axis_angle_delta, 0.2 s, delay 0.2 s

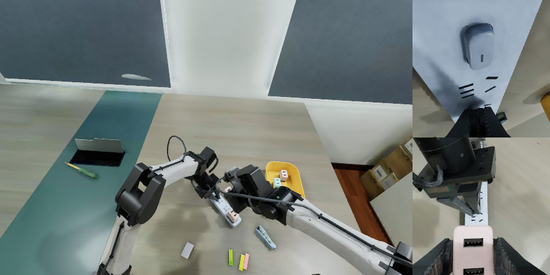R 279 -47 170, 48 41 -77, 65 -76 0, 27. L 325 -5 42, -19 -54 -82, 61 -72 33, 0. Camera -80 39 838, 69 2 -73, 7 -100 3

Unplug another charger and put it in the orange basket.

right position: 2.8 -3.3 -0.6; rotation: -0.14 0.23 -0.96 6.7; gripper: 0.0
left position: -0.5 1.7 -2.4; rotation: 0.99 0.16 0.05 6.1
